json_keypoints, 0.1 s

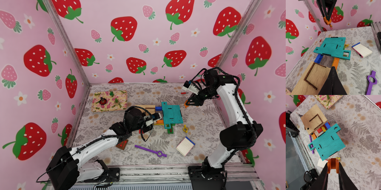R 333 -213 270, 12 53 -84, 81 -54 -23, 24. L 244 -9 224, 41 -81 -42, -90 -31 -30, 0. Camera -107 71 893, 63 -1 -78, -2 -100 0
{"right": {"points": [318.5, -276.4, 370.3, 315.4, -200.7, 274.7, 350.7, -224.4, 264.8]}, "left": {"points": [194.2, 88.0, 274.5, 234.9, -12.0, 221.1, 252.9, -5.9, 227.2]}}

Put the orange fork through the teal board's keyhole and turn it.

{"right": {"points": [349.0, -242.7, 363.1, 351.0, -167.7, 268.9, 369.6, -174.3, 266.2]}, "left": {"points": [194.0, 87.9, 274.5, 234.9, -12.1, 221.3, 253.0, -5.9, 227.4]}}
